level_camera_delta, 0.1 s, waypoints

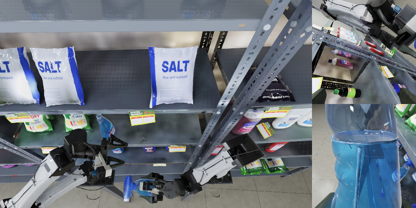R -69 873 127, -91 40 10, 5 -13 99, 73. L -139 699 223, 96 27 1, -23 83 -50, 92. Camera 1358, -1 83 55, 100 1 0

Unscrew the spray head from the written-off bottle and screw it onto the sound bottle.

R495520478490513504459 L504525496508507525500
